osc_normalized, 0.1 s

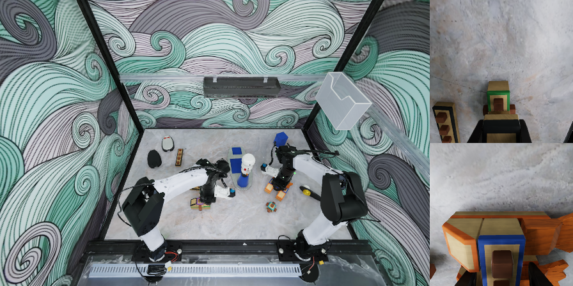R 288 -264 46, 2 0 -100, 77 -64 1, 48. L 194 93 87, -1 1 -100, -100 0 1, 31. Camera -138 68 869, 66 -1 -75, 0 -100 0

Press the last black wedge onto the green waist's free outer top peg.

[0.000, 0.000, 0.000, 0.000, 0.000, 0.000, 0.03, 0.005, 0.004, -0.011, -0.012, -0.004, 0.011, 1.00]
